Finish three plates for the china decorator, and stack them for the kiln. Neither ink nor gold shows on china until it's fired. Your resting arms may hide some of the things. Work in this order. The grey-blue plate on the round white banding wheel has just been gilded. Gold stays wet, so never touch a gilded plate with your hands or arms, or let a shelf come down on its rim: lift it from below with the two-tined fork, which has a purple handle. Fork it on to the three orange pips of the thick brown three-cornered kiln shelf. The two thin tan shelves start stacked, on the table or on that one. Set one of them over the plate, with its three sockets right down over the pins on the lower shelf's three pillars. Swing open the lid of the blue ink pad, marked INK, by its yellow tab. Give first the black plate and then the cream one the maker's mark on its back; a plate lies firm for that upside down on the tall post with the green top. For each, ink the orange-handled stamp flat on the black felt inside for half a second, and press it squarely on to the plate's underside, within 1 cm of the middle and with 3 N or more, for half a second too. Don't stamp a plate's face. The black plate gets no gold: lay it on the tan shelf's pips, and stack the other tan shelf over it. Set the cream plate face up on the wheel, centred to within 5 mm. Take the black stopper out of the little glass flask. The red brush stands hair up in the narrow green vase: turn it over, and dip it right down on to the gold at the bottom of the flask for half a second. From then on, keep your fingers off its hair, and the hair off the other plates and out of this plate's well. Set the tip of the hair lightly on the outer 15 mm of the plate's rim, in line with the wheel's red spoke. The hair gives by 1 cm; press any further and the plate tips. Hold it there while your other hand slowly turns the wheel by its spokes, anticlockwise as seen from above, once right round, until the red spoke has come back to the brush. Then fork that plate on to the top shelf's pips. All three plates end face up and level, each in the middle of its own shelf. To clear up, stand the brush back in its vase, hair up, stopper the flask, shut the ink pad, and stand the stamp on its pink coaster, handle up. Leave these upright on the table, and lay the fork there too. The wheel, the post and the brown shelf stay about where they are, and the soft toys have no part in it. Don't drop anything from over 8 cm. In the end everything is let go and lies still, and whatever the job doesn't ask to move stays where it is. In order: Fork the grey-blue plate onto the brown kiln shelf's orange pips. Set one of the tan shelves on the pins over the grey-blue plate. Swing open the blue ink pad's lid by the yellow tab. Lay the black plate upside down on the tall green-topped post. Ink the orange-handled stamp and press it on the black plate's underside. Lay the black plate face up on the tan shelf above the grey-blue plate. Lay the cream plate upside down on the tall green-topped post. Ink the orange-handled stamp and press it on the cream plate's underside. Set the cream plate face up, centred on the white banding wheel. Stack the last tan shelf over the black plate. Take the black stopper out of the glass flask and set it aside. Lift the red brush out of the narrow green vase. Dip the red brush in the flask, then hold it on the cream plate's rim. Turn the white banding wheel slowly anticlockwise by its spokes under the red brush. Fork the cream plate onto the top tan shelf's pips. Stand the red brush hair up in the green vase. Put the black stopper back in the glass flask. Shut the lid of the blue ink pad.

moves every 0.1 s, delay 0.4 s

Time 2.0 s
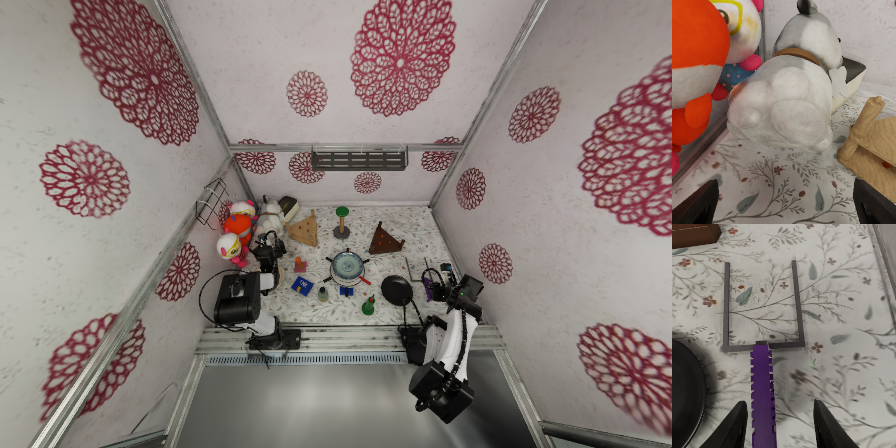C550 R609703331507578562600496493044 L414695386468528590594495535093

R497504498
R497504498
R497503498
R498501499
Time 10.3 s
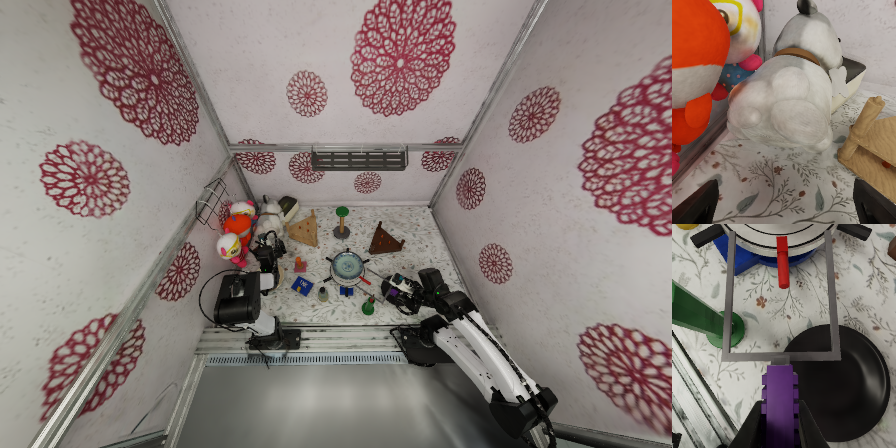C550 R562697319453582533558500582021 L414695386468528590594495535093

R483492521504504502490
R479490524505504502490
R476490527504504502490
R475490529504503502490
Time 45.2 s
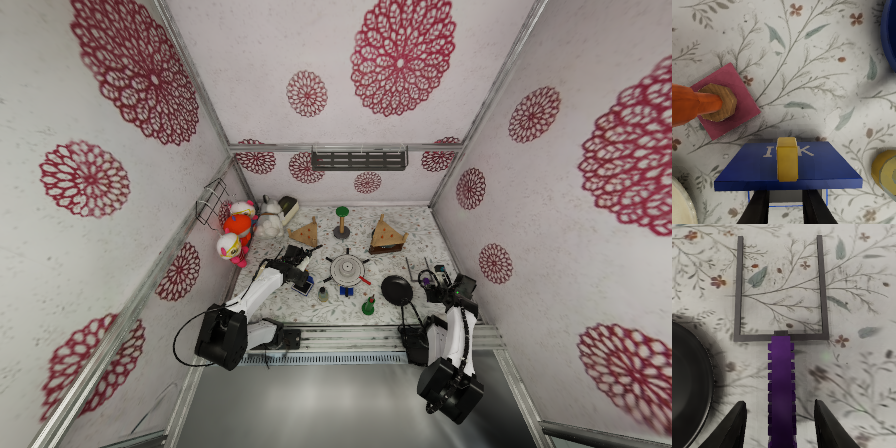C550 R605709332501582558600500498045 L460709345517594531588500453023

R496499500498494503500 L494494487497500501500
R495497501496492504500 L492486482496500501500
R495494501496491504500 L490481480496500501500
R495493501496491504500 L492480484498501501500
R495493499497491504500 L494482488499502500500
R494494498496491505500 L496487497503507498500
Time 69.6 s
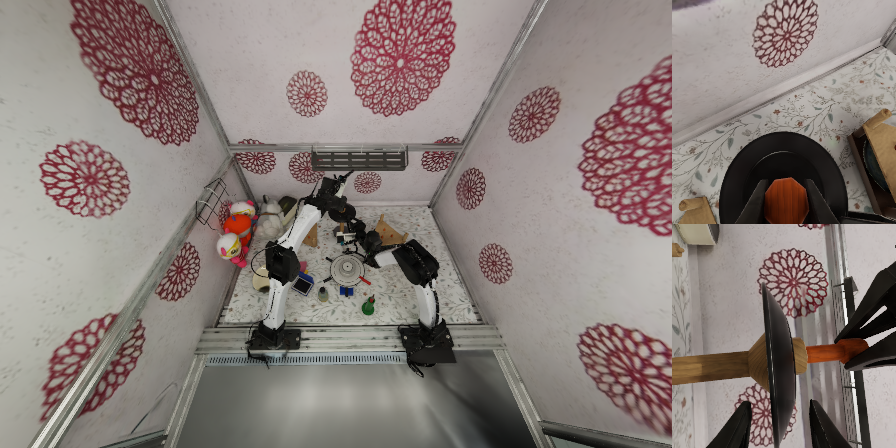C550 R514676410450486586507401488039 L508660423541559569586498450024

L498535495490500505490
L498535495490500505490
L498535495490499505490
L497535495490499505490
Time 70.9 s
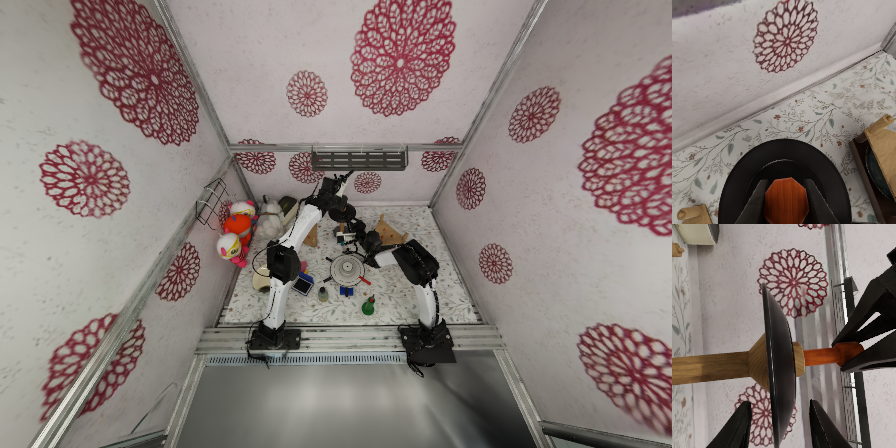C550 R514676410450486586507401488039 L508660425542557570586499450024

L480421479510493496490
L478420477513492494490
L478421477516493492490
L477434475516492491490
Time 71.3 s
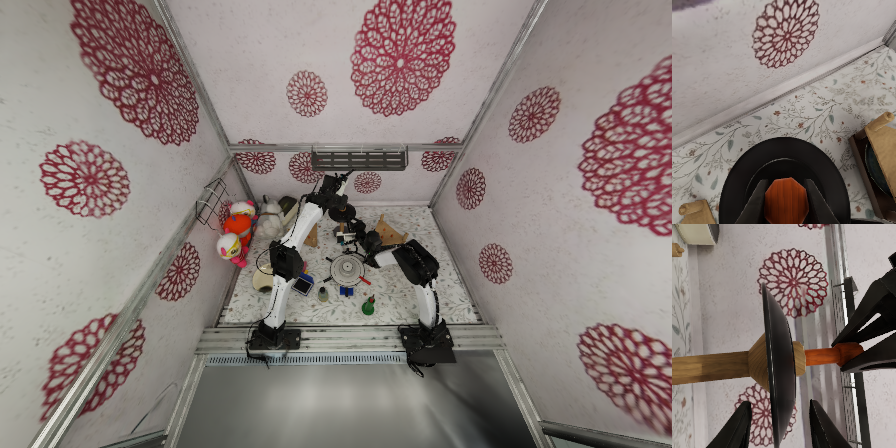C550 R514676410450486586507401488039 L508660425541561568586499450024

L479448478516492491490
R499500501 L478461478515491492490
R497499503 L477466478515490492490
R497499503 L473468474515489491490
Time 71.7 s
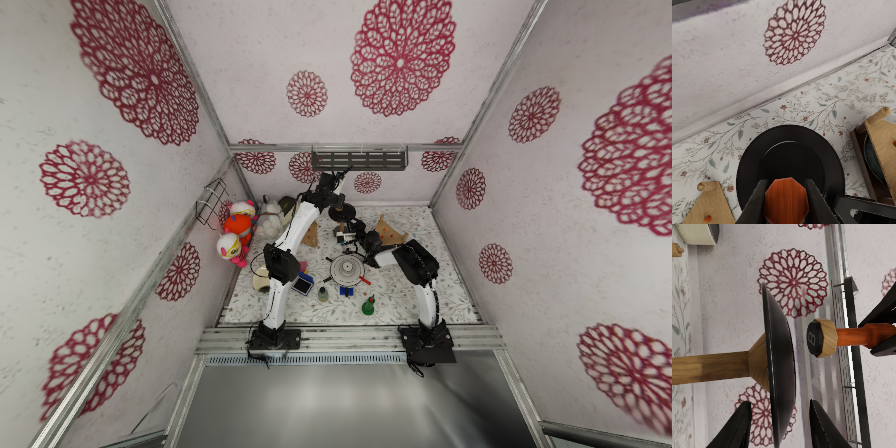C550 R514676410450486586507401488039 L503653419537561570589500454024

R498501502 L470466471516488490490
R499506501499500498476 L459470465515481491490
R499507501499500498476 L450475461513475491490
R499503502498500498487 L444488460510467492490
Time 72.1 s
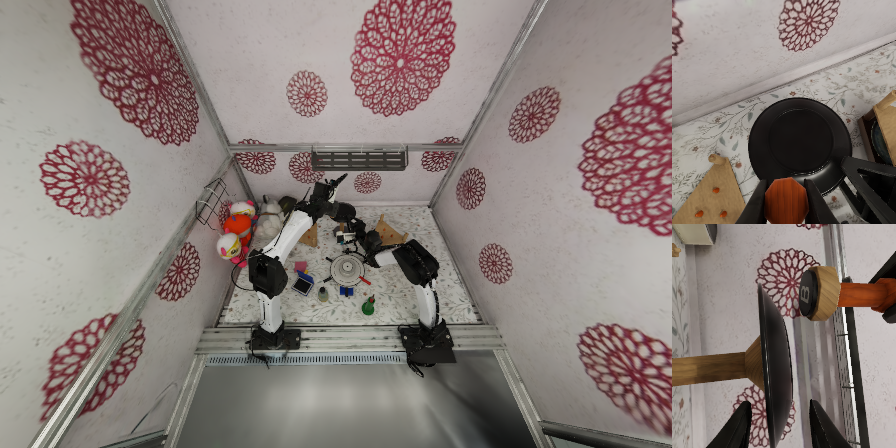C550 R514675411450485585508401487039 L495658410531562573592502460024

R499498502497500498500 L443499460507462493490
R498492503498500498500 L450512464507463493490
R498484502 L455522467508466494490
R499475501 L456526467511469494490
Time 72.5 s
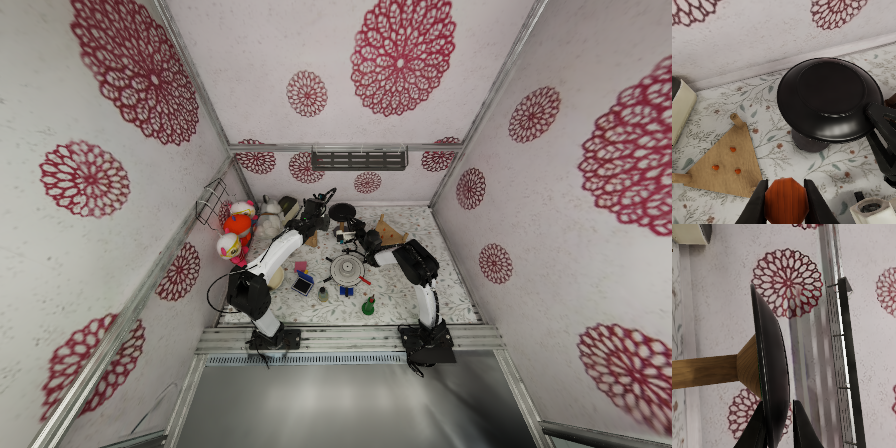C550 R513674411450484585508401486016 L482664396518561577597502476024

R500471500 L457523468514470493490
R500474500 L459522472516472493490
R500481499 L462523477518474493490
R500489499 L475520489516482493490
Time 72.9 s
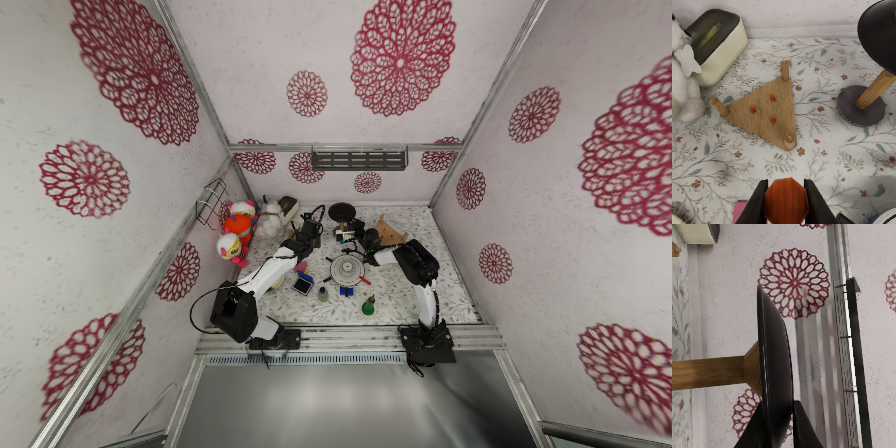C550 R513674412450488586506401489016 L466680381492565575600505507024

R501492499 L488515500515489493490
R501491498501500500484 L499501511515494493490
R501490498502500500484 L503497514513495494490
R500491498502500500494 L503492511510496495490
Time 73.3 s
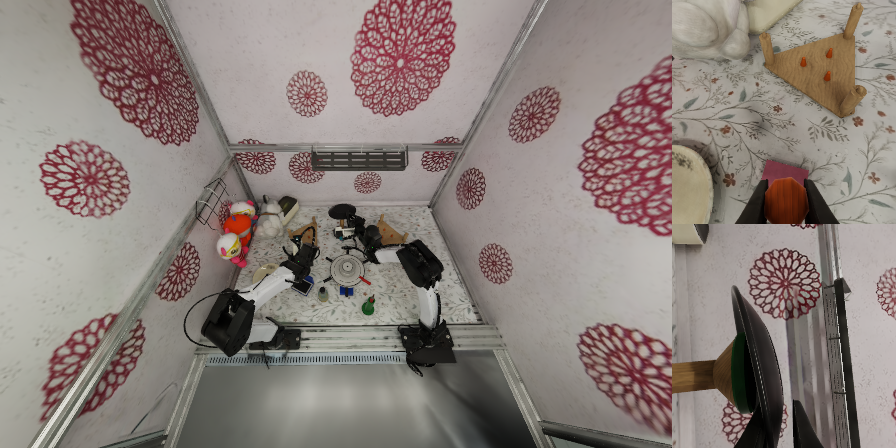C550 R512669412450487586507401488016 L452700367473565571595507530024

R500503499499500499495 L501492506507497497490
R500502499500500500495 L500492503505498497490
R501499499501500501495 L500493502504498497490
L500493502503498498490
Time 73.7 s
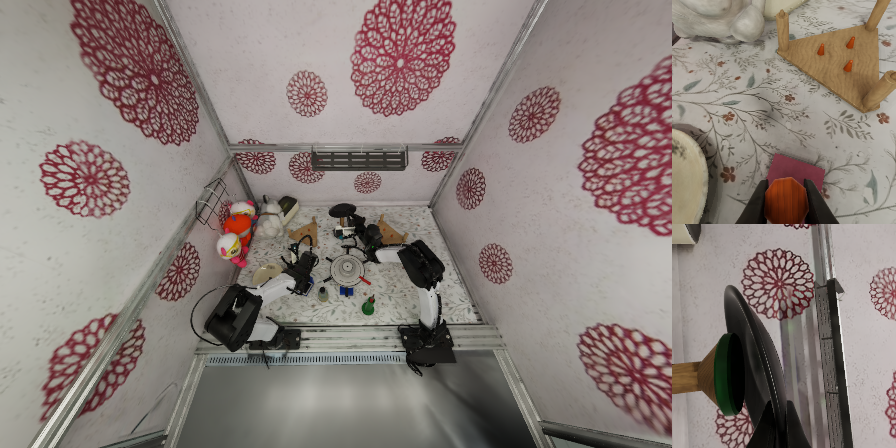C550 R512666412450485585507401487006 L450707367470560574594503535024

L500492502503498498490
L500492502503498498490
L500493502503499498490
L500493502503499498490
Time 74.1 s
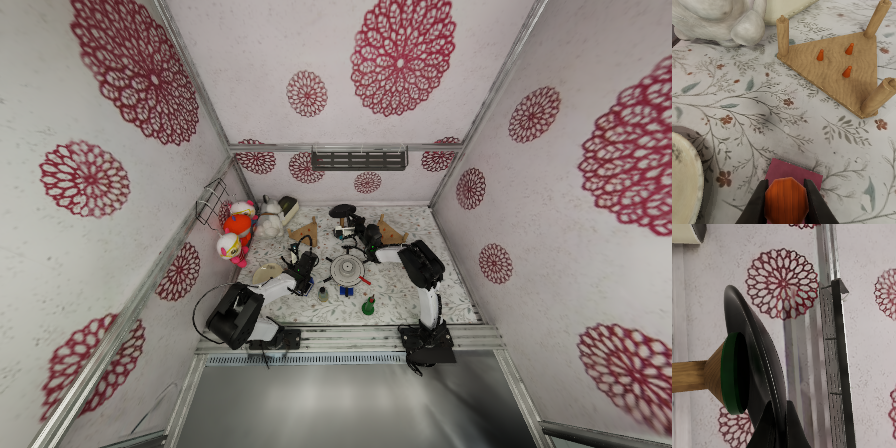C550 R512667412450486586506401488006 L451707367470559575593502536024

L500493502503499498490
L500493502503499498490
L500493502
L500494502
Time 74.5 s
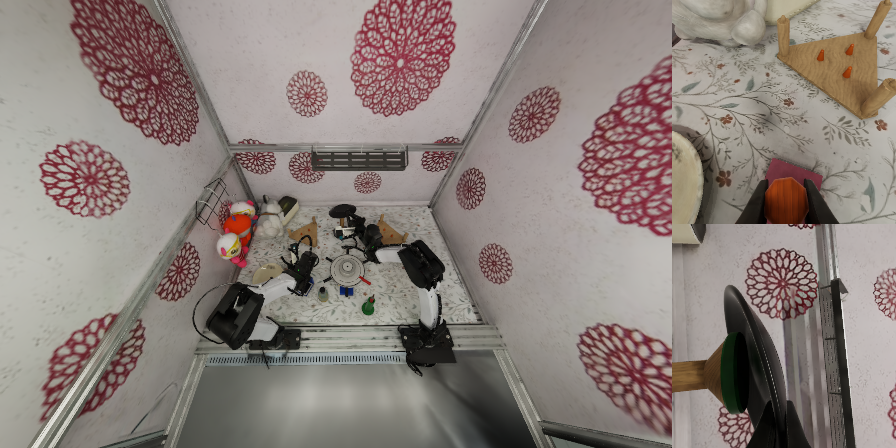C550 R513667412450486586506401488006 L450707367470559575593502536024

L500496501
L501497501
L501498501
hold
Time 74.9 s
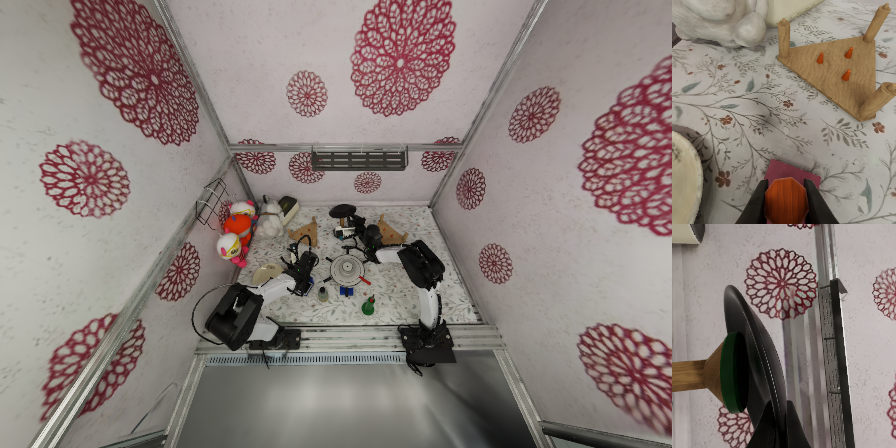C550 R513667412450486586507401487006 L451706367470558575593500537024

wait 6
R499495501498500499495 L501501501
R498489502497500498495 L501503502
R498475503497500498495 L501505501
R498460504497500498495 L500509500
R498440503501500499495 L499510499
R498427500504499499495 L499511498
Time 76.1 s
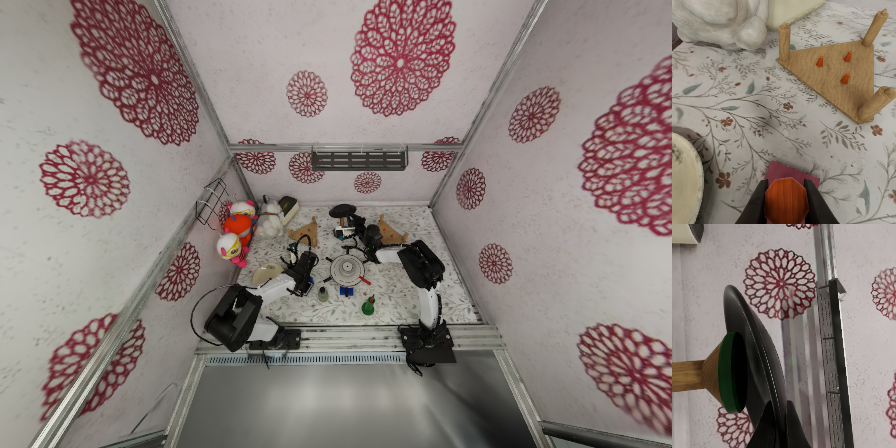C550 R513667412450486586507401487006 L451705368470558576593499537024

R504435501497501510495 L499509497
R510448502490504519495 L499508497
R518472503481506532495 L499509497497500502528
R525487504475508540495 L499509497497500502528
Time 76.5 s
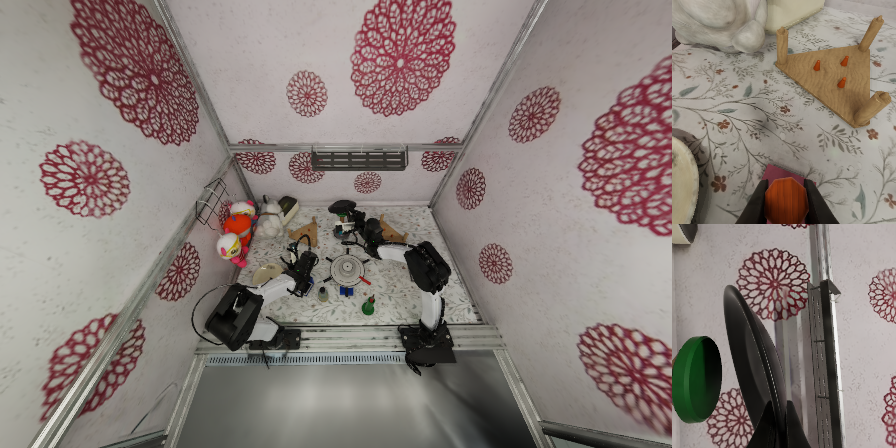C550 R512657413450487586506401488006 L451705368471556577593497537024

R531494502474509546495 L499508497497500501519
R534495499475510549495 L499506498
R539495494477510550495 L500500489498500501500
R542498492477509550495 L500496480496499502500
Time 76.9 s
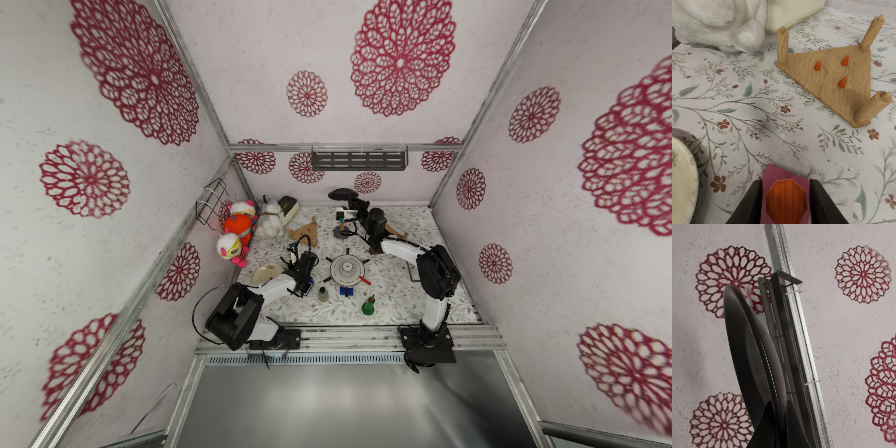C550 R515641413456483588526404494006 L451705368470556577593498538042

R542502489478508550495 L503488472497499502500
R543505487478508550495 L503481469498498502500
R543511486478508550495 L504476470
R542515484478508549495 L503474471499498501500
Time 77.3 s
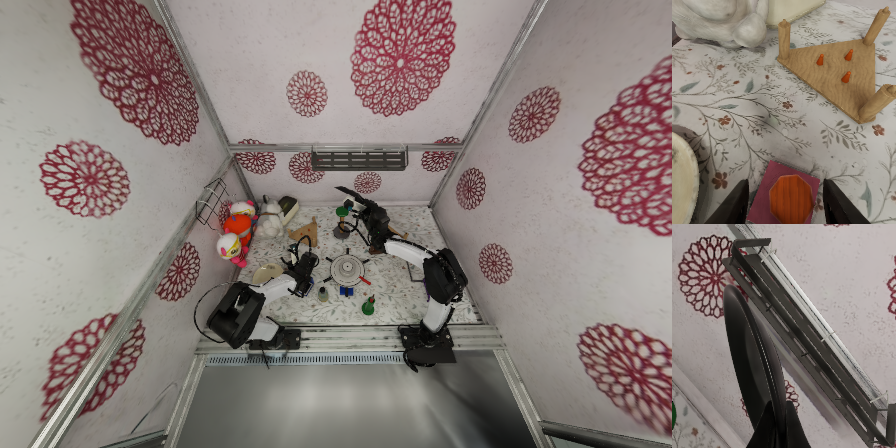C550 R524640413471488595566426511006 L451707367470558576593499537051

R539522483478509549495 L493471472493503509476
R536527482478509549495 L482470470486509518476
R532534482478510549495 L471483466479516530488
R530539482478511549495 L466498461473523540500
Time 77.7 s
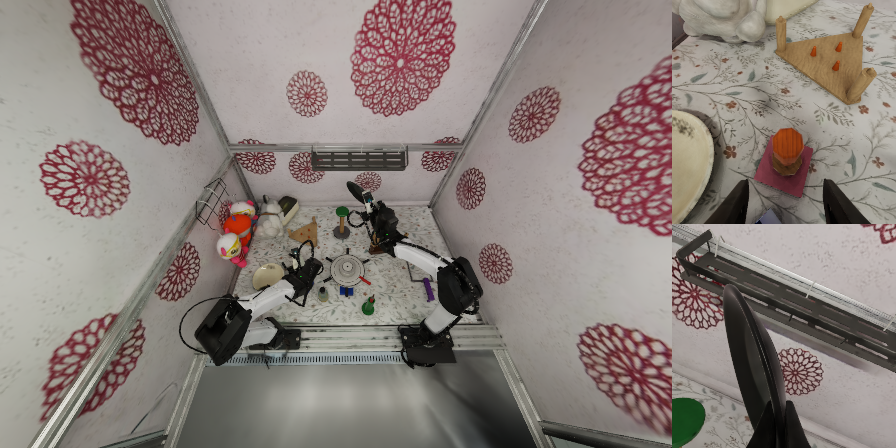C550 R536640408482496598593468516006 L455702358471558576593500536051

R528543482478512549495 L465516457472526545500
R527544482479513549495 L466526455472528546500
R526543482480513549495 L466532457473529546500
R525541482480513549495 L465529462474529544500
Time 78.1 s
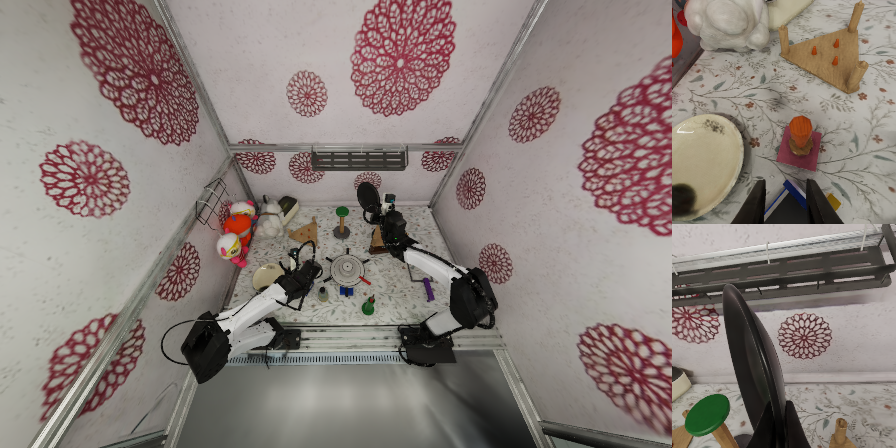C550 R546646403489509599598518510006 L452693350470560574595515526028

R523538482481512550495 L465527469475529544500
R522536481481512550495 L467526474475530545500
R521536481482512549495 L473526485479525538500
R519537480482511548495 L478525494483519531500
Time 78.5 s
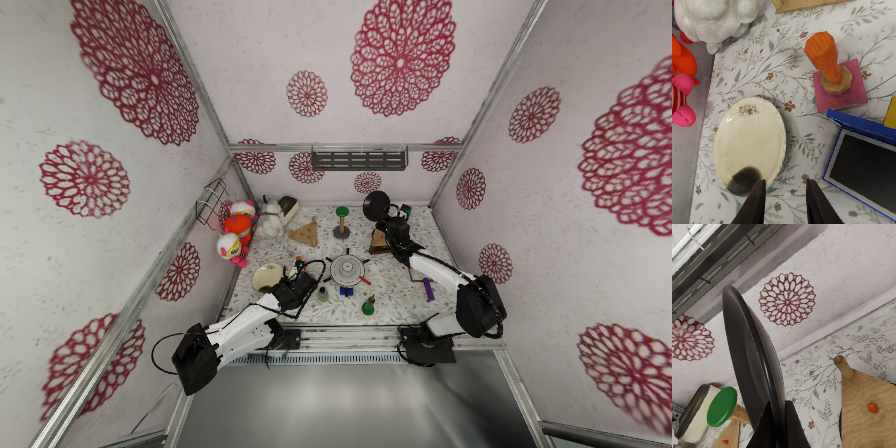C550 R554659398493524597579561490006 L443702338463565567583555493028

R516541482483510541495 L486518502491512518500
R513544484485508535495 L492512507496507510500
R506540490489504521495 L496507508499504504500
R502532495495501510495 L496506508500502502500
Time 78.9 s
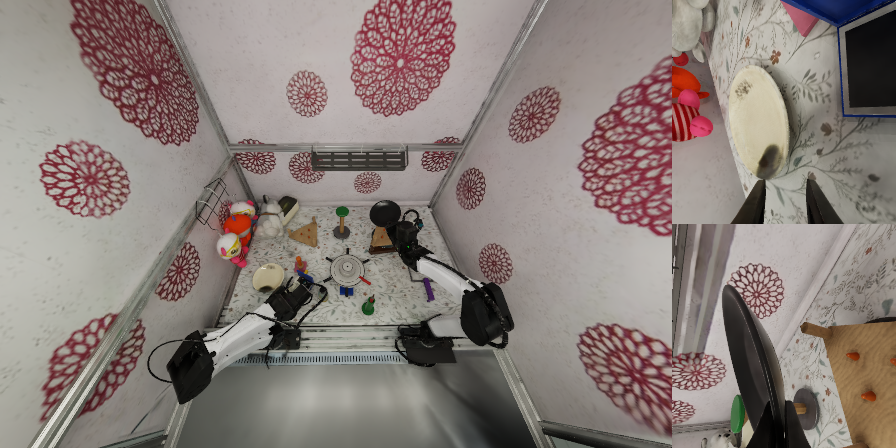C550 R562669393492536593539587470006 L433712330456564563551576460028

R498522499499499503495 L497504504
R499520501499499501495 L498503501
R499513501
R499507501
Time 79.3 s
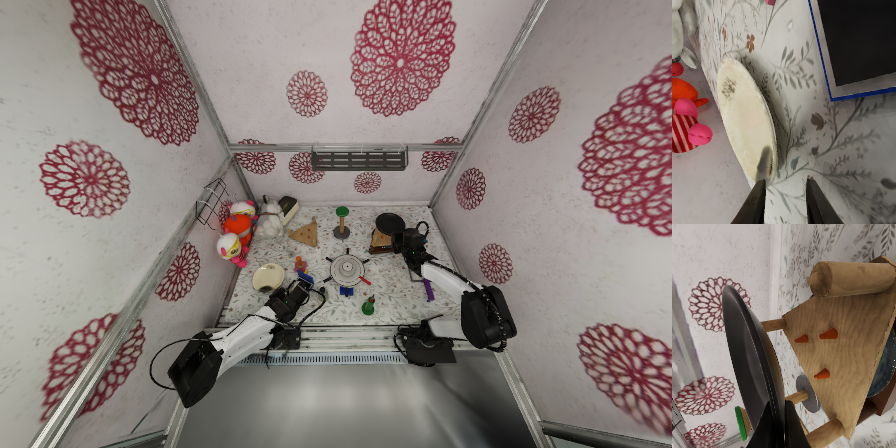C550 R567683388488546588507589455006 L429717330452562562540578452028

R500504501
R500505500
R500506500
R500507500
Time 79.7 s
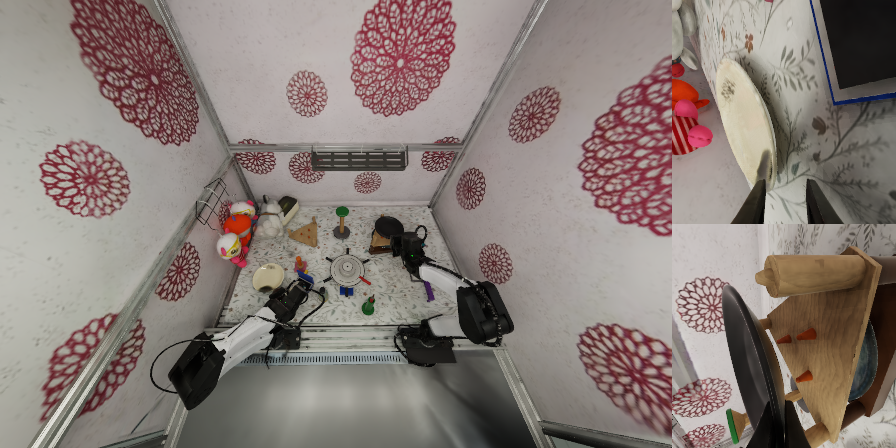C550 R567687388487546588505589454006 L429717331452561563539579452028

R501507499
R501505499
R501503499
hold
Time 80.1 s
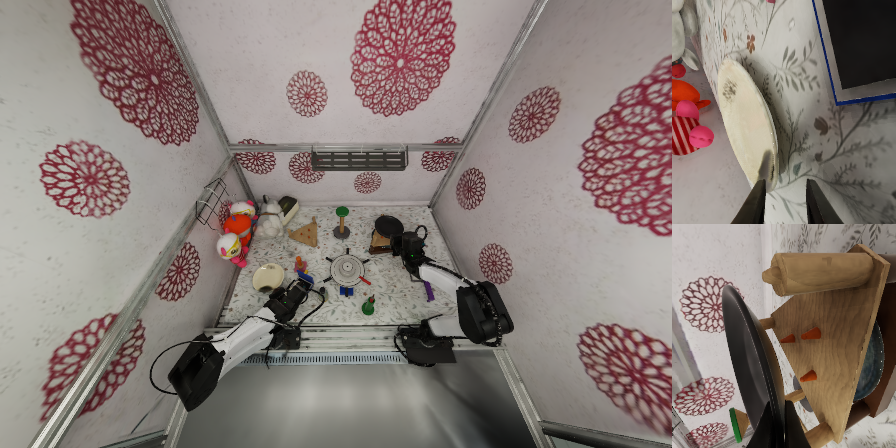C550 R567687388486545588504589455006 L429717331452561563539579453028

hold
hold
hold
hold
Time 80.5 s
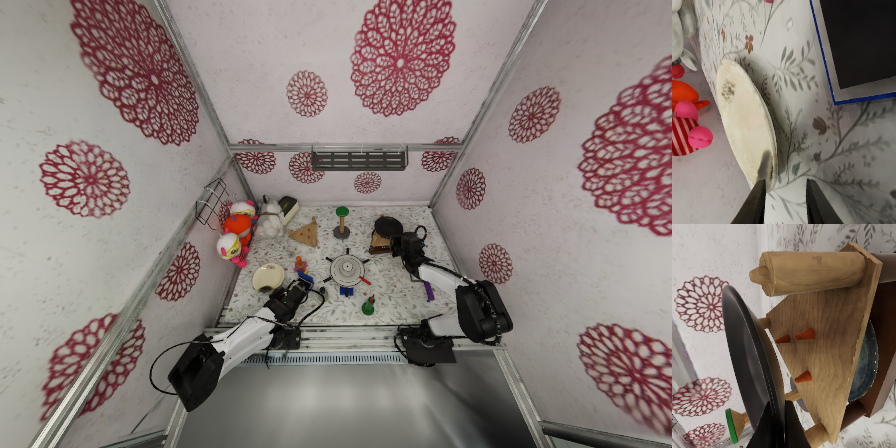C550 R567688388486547587505588454006 L429717331453562563539579452028

R500503501 L499499509500501500500
R500506502500500499495 L498500518501503500500
R500509503 L494500525503504499500
R500509503501500499495 L494500527503505499500
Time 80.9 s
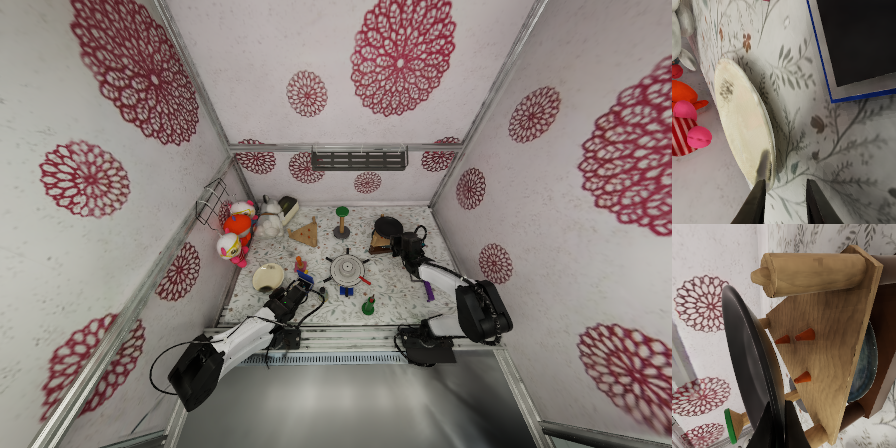C550 R567688388486547587506588454006 L429718331453562562539578451028

R499507503501501499495 L494499526503505500500
R499505504 L495499526503505500500
R499501503 L499499518503504500500
R500499502502501499495 L502498512503503499500
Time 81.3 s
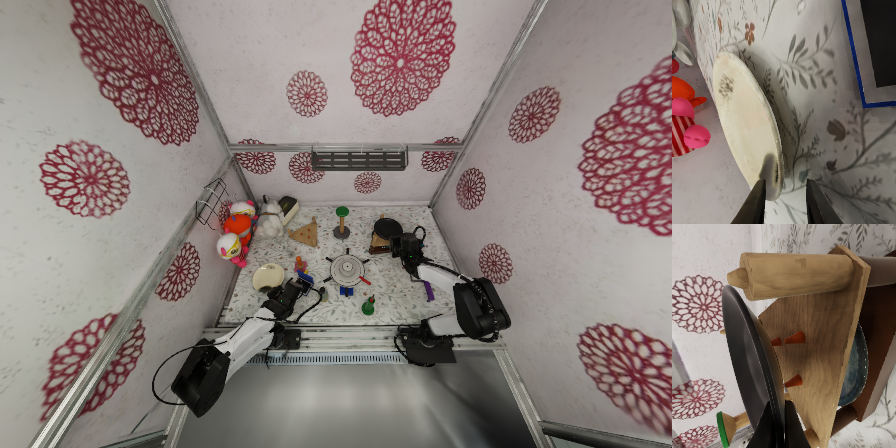C550 R567692388486549586507587452006 L425719333451563560540578452028

R500496502 L505496510504503499489
R500495502 L504497507503502499489
R500495502 L504497506503502499494
R500495502 L504498505503501499500
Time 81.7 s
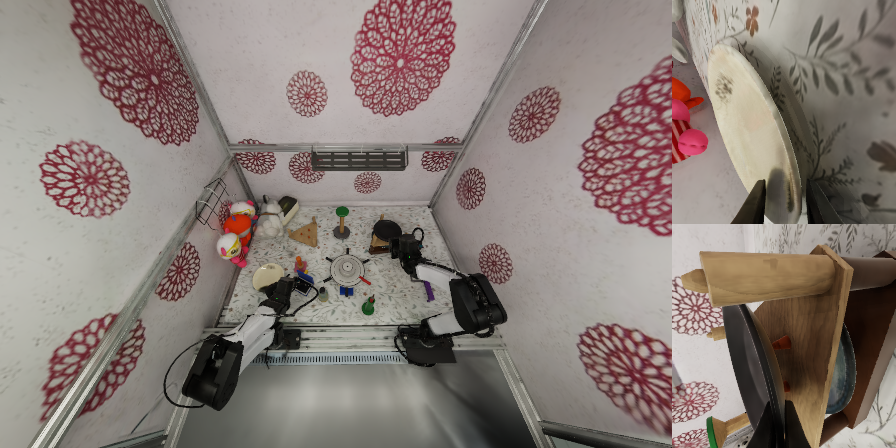C550 R567695389487550586507587451006 L421720337450563559539578451028

R501495502 L504498505503501499500
R500496502 L503497505503501499500
R499497501 L502497505
R499497501 L502497504
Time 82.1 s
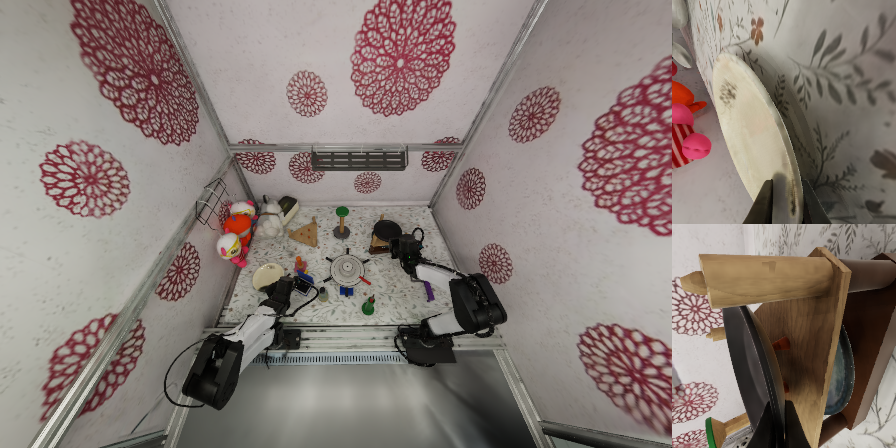C550 R567695389487549586508587451006 L421720338451563560539578451018

R499498501 L502498502501501499482
R499498500 L501499501500500500482
R498498501 L501500501500500500495
R498498500
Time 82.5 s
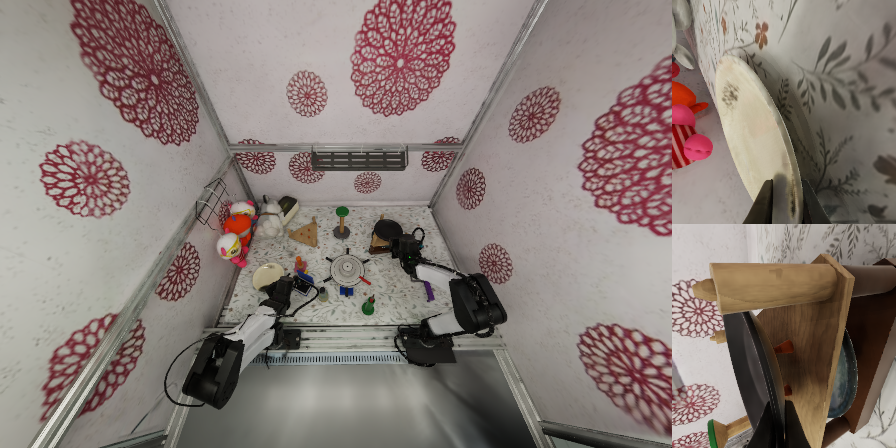C550 R568694389488549587508587452006 L422719339451562561539579452018

R499498500
hold
hold
hold
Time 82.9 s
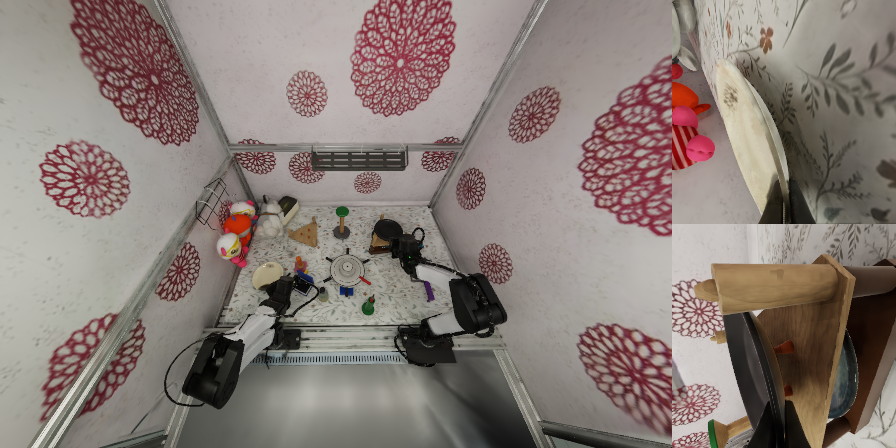C550 R568694389488548587508587452006 L422719339451561562539579452004

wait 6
R500501501 L499493497498500500496
R499503501499500500495 L499486494496501501496
R499505501 L499480495498501500496
R500507501498500500495 L500474500501500499496
R500507501 L500480502502499497496
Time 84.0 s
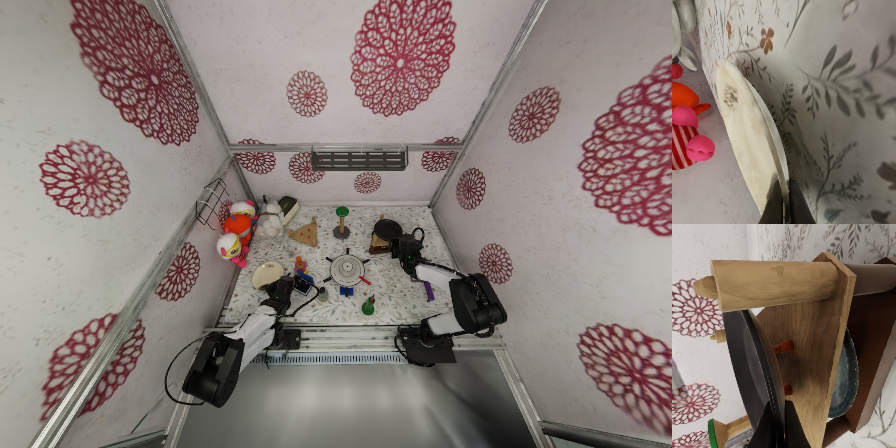C550 R567694389488548587508587452006 L422719340451561562539579452004

R500506501 L500487503501498494496
R499506501 L499493502501498493496
R499507501 L499492503503497492496
R500507501498500500537 L500489505504497492496
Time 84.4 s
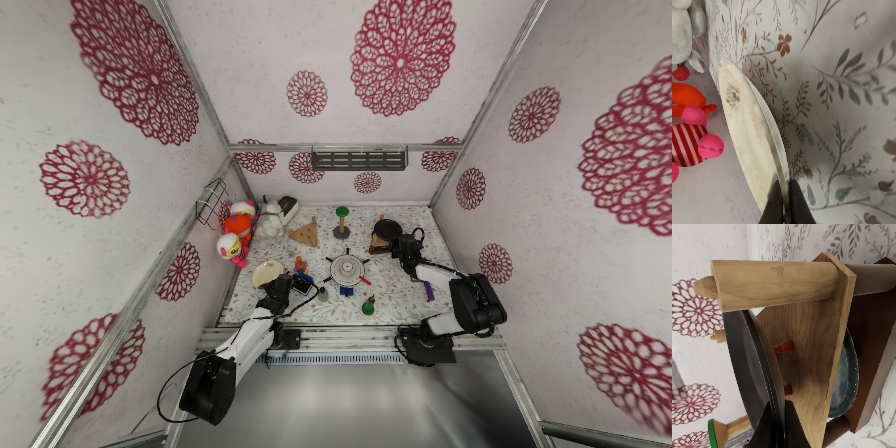C550 R567694389488548587508587452006 L423714339454563563540578452004

R500507500498500500537 L501487507505497492496
R500507500498500500525 L500486508505497492496
R500508499 L500487507506497492496
R500507498 L500487507506497492496
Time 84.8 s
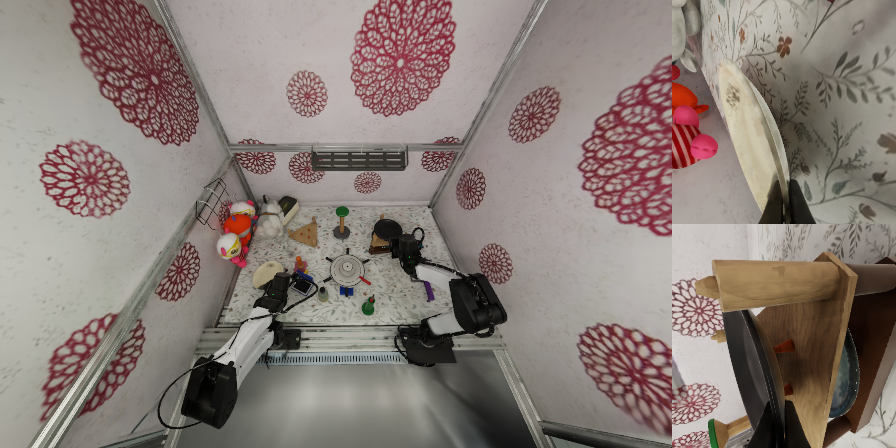C550 R567694389488548587508588452011 L424713338458568561546573450004

R500504498 L500487507506498492496
R501501493 L500486508506498492496
R501500487497500500500 L500485508506498492496
R502496480 L501485508506498492496
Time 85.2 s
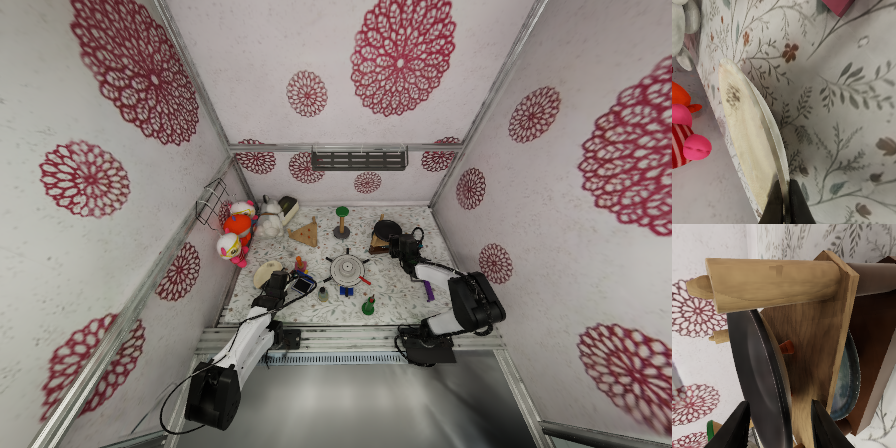C550 R567695390488549587508587452041 L424712339462571560554569452004

R502493475 L501484508507497492496
R502494474498499500500 L501484509507497492496
R502499476 L500484509507497493496
R502505482496500499500 L500484509507497493496
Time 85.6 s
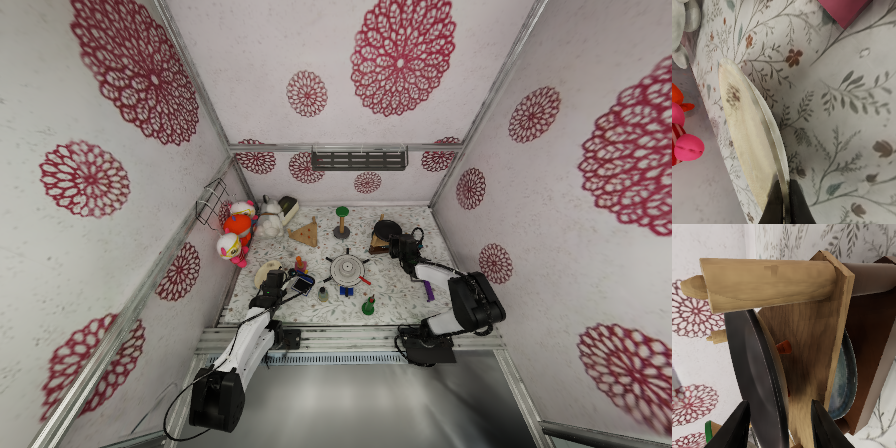C550 R567694389488549586508587451041 L425712339467573560561565454004

R501508487496500499500 L500484509507498493496
R501510489497500499500 L500483509507498493496
R502510490497500499500 L499482509507497493496
R502509491497500499500 L500482510507497493496
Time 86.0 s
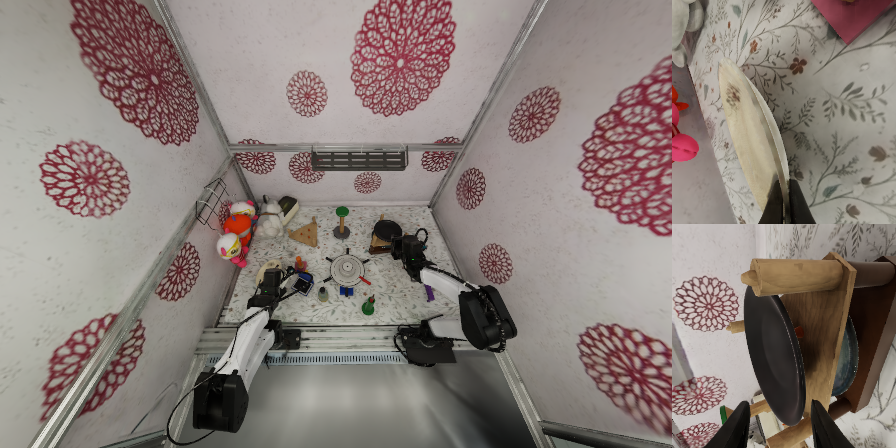C550 R568689384487547587508588454041 L425710340472575561567560457004

R501506492 L500482510508498493496
R501505493 L499483510508498493496
R500504495 L499483510508498493496
R501503498 L500481511508498493496
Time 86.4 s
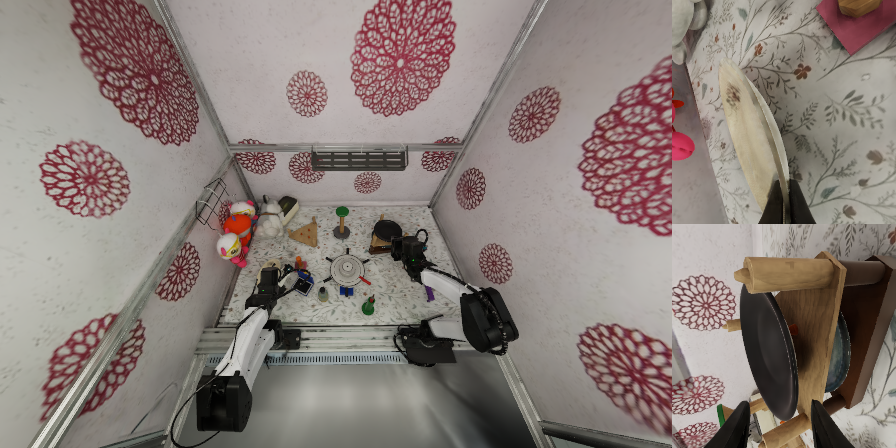C550 R568690383487548587508588453041 L426709340476575561573556460004

L500479512508498493496
L500478512509497493496
L499479512509497493496
L499480512508497492496
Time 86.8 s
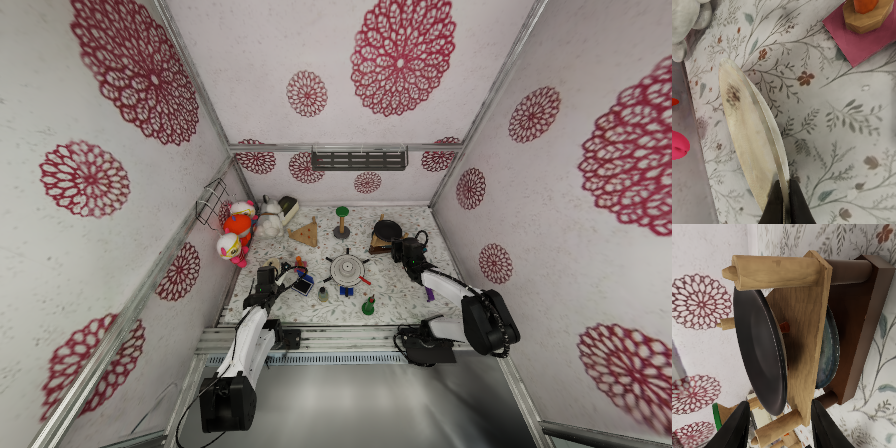C550 R568691381487549586509587451041 L426707341480576562578551463004

L499479512508497492496
L499477514509497491496
L500476515510497491496
L499473518511495488496
